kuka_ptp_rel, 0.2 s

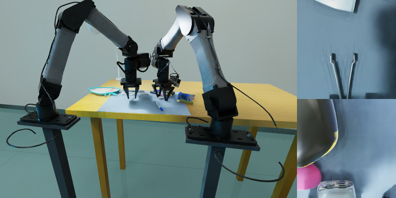R joints 32 124 90 -57 0 78, 335 -96 14, -3 -1 -100, -72 -69 2, 64. L joints -44 114 78 -50 -4 -58, 284 60 26, 11 2 -99, 24 -97 0, 34. Camera -464 -164 307, 92 17 -36, 18 -98 0

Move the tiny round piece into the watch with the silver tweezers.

R: PTP_REL {A1 -0.03, A2 0.05, A3 0.11, A4 0.01, A5 0.01, A6 0.01}
R: GRIP(62.8)
L: PTP_REL {A1 0.09, A2 0.44, A3 0.15, A4 0.06, A5 0.08, A6 0.09}
L: GRIP(33.1)
